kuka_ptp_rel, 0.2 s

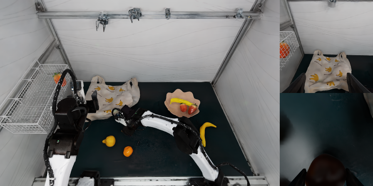R joints 54 134 110 -47 -1 -6, 303 135 41, 17 28 -94, 87 -50 1, 65. L joints -4 48 66 -28 -5 0, 294 297 408, 98 2 -17, 2 -100 0, 71. Camera -128 74 902, 65 -1 -76, -1 -100 1

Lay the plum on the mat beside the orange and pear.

R: PTP_REL {A1 0.01, A2 -0.89, A3 0.57, A4 -2.41, A5 -0.02, A6 -0.39}
R: GRIP(78.8)
L: GRIP(71.3)
